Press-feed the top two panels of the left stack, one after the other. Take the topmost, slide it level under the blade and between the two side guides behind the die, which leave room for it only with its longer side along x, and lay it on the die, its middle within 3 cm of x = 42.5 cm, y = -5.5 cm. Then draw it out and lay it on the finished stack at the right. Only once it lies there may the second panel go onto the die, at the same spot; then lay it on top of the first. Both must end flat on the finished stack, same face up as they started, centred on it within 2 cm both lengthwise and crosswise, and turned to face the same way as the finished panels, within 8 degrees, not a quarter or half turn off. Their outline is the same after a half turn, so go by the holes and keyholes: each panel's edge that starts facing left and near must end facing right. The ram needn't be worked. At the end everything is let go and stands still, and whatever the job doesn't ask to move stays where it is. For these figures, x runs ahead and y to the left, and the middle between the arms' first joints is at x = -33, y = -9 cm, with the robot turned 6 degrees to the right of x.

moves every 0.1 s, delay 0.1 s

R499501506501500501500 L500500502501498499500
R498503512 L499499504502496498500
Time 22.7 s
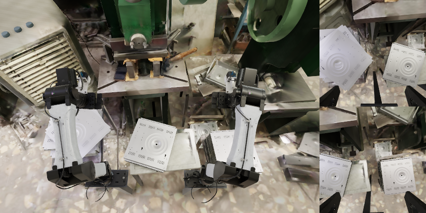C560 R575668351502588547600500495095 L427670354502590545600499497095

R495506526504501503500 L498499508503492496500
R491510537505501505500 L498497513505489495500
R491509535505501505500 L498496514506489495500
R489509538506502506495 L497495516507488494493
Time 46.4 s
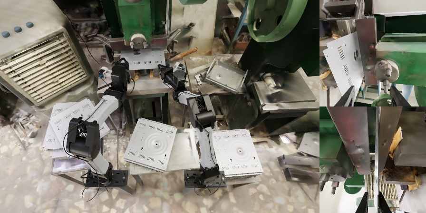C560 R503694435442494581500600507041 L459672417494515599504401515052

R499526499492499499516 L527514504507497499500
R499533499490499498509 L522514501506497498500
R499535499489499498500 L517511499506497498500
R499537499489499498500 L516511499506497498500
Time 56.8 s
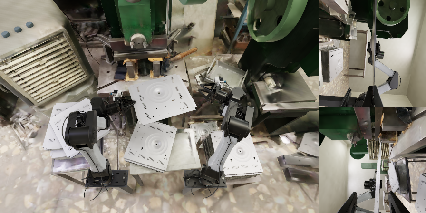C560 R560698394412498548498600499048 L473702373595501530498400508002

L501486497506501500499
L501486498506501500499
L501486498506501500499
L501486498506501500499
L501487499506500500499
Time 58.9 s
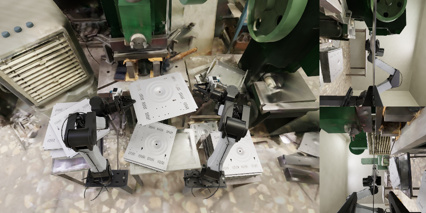C560 R550697392409498541498600500048 L473698372596499529499400502002

R482501497499495500500
R485500497500496500500
R486500497500496500500
R486500497500496500500
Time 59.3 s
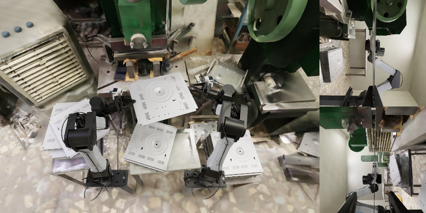C560 R546697392408499538498600499048 L473698372596499529499400503002

R486499497500496500500
R486499497500496500500
R489499497500497500460
R491499498500497500460
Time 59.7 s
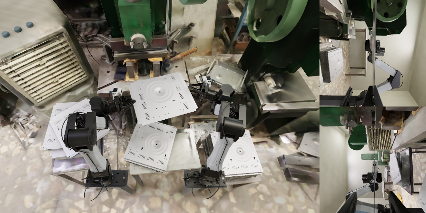C560 R543697391407499536498600499027 L473698372596499529499400503002

R493499498500498500473
R494499499500498500493
R494499499
R494499499 L500502500
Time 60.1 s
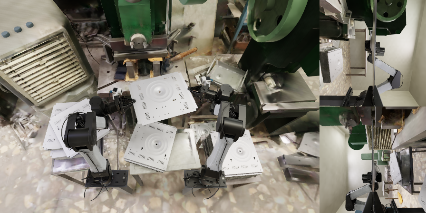C560 R543697391407499536498600498003 L473698372596499529499400502002

R494499499
R494499499
R494499499
R495499499
R496499499
R497499499 L501502500
R498499499 L501502500
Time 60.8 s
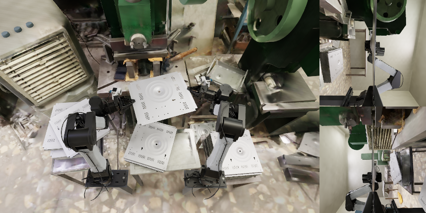C560 R542697391407499536498600498003 L472698372596499529499400502002

R498499499 L501502500
R498499499 L501502500
R498499499 L501502500
R498499499
R498499499
R498499499
R498499499
R498499499
R498499499
R498499499 L501502500499500499540
L501502500499500499540
L500501499500501500531
R514500504499504500498 L497503498500501500508
R517500506499506501498 L497503498
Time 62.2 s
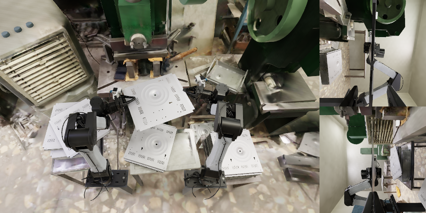C560 R537697389404499528499600500003 L473697373595499531498400503047

R514500506499506501498 L498503497
R508499505499504501498 L499502498
R503501504498503501498 L498501498
R502502504498502501498 L499500498
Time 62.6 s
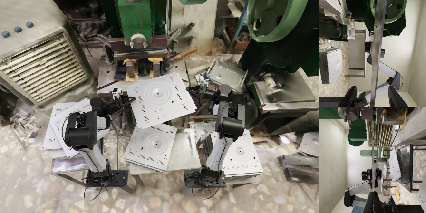C560 R540696389405499532499600501003 L473698373595499530498400503047

R504502504498502501498
R516506503498505500498
R529510503499508500498
R540514502499511500498
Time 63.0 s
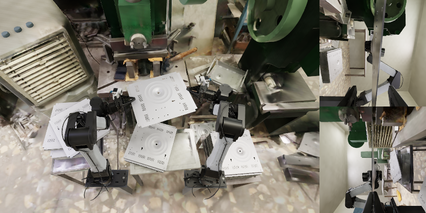C560 R544696390406499535498600499003 L473698372596499529498400503047

R544516500499512499498
R542520498499511499498
R527519497499507500498
R526519495499507500498 L499499502
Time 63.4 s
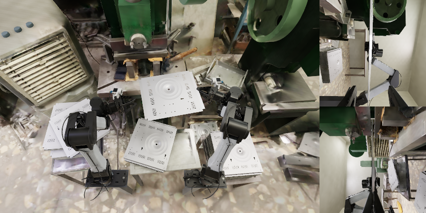C560 R559698392413499549499600501003 L473698372596499529498400503047

R529522493498507500498 L499499503
R536525491497509500498 L499498504500499500500
R529523492497507500498 L499498504
R529525490497507501498 L497495511499496500500
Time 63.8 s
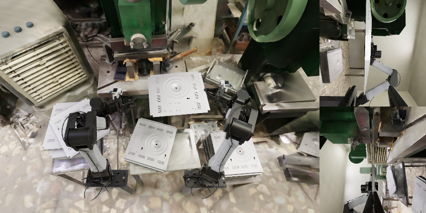C560 R568700391417499556500600501003 L473698372596499529498400503047

R528525488497507501498 L494491517498493500500
R533527486497508501498 L492487523498491500500
R525523487498505501498 L493485521500491500500
R526523486498506501498 L491480526500488500500
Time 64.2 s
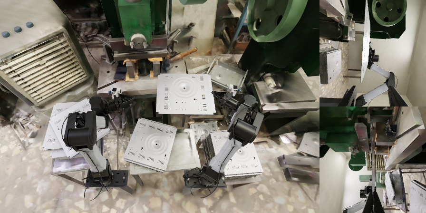C560 R582704388426500567501600500003 L472698376594500534497400507047

R526524483498506501498 L488477530500486500500
R530525480498507501498 L484472537499483501500
R523521483499505500498 L486476530500486501500
R523522482499505500498 L485477528499485501500
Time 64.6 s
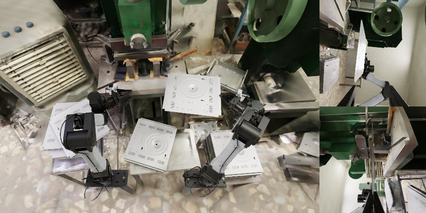C560 R591707385433501574500600499003 L469694383590500544496401509047

R522523479499505500498 L484479528497484501500
R526526476498507501498 L481475532497482501500
R519524480497504502498 L484475526499485502500
R520524478498505503498 L483475523499485502500
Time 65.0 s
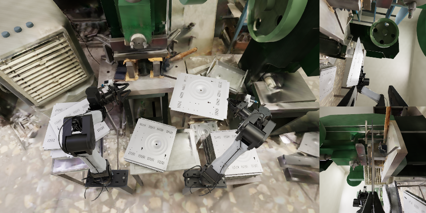C560 R602710381441501581502600500003 L464689391583503556494401513047

R519523476498505503498 L481476522498484503500
R522525472498506502498 L478473524497482503500
R515520477498504502498 L481475519499486503500
R516519475499504501498 L480475517499485503500
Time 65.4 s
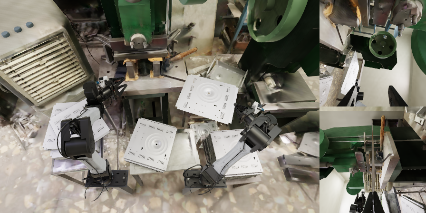C560 R614714374453502588502600498003 L459684398573507568493402517047

R514520473499505502498 L478476516498485503500
R517522468499506503498 L476472516497483504500
R511520474499504503498 L480472512499486504500
R511522473500504502498 L480472509499486504500
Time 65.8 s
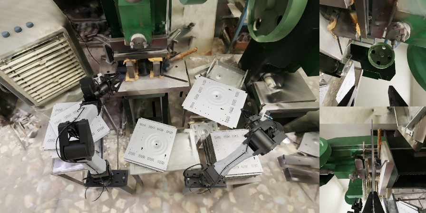C560 R623717366463503593500600497003 L453680402563511577492402521047

R510523472500504501498 L478475508498485505500
R512526468500505501498 L474473508497483505500
R506522474 L479474506499486505500
R505525473500502502498 L478473502499486505500
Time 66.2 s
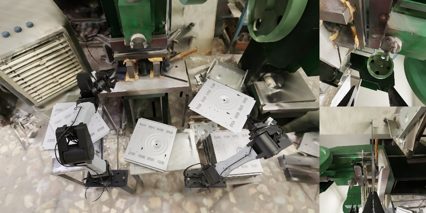C560 R631721358474504597502600497003 L447675405552517584492403524047

R503529473500502503498 L477474500497485505500
R504534469501504503498 L473471499497483506500
R499528475501502504498 L478472498499486505500
R498526473501502502498 L478473494498486506500
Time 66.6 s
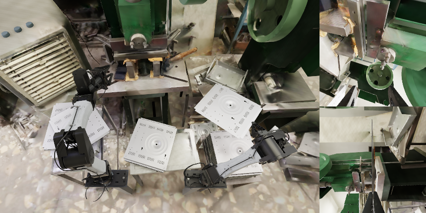C560 R637729350484505599500600495003 L440671405540522589491404527047

R498523472502502501498 L476475492497485506500
R500527468502504501498 L473472490496484507500
R495526473502502503498 L477473491498487506500
R493526473502502502498 L477473487498487507500
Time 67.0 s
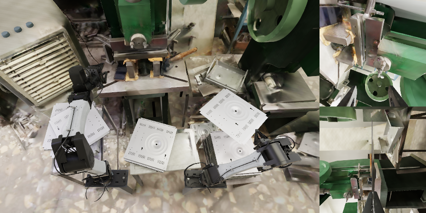C560 R643735341495505600499600495003 L434666404527527592490405531047

R492523472502502500498 L476476483496486507500
R493527468502503500498 L474474480495484507500
R490523474 L479474483497487507500
R487525473503502502498 L480475480497487507500
